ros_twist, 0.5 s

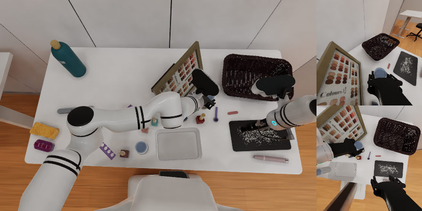R 278 -298 201, 4 1 -100, 18 -98 0, 62. L 414 -165 135, 42 -48 -77, -75 -66 0, 41. Camera 145 4 850, 31 4 -95, 3 -100 -3

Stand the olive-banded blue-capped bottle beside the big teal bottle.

right_twist: {linear: {x: 0.000, y: 0.000, z: 0.000}, angular: {x: 0.00, y: 0.00, z: 0.00}}
right_gripper: {position: 0.062}
left_twist: {linear: {x: 0.032, y: 0.083, z: 0.200}, angular: {x: -0.02, y: 0.01, z: 0.19}}
left_gripper: {position: 0.000}
